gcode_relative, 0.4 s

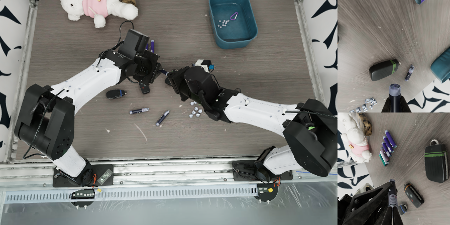R 316 0 110, 65 54 -53, -43 -31 -85, 2. L 350 39 88, 29 -51 -81, 76 -39 52, 11. Camera -44 26 861, 29 -2 -96, -3 -100 1

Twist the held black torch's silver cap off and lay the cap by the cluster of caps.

T1 G91 G1 X0.2 Y-0.1 Z-0.5 A-23.7 B-13.9 C19.4 S0.0
T2 G91 G1 X-1.4 Y1.0 Z-0.9 A0.2 B0.1 C0.0 S0.0
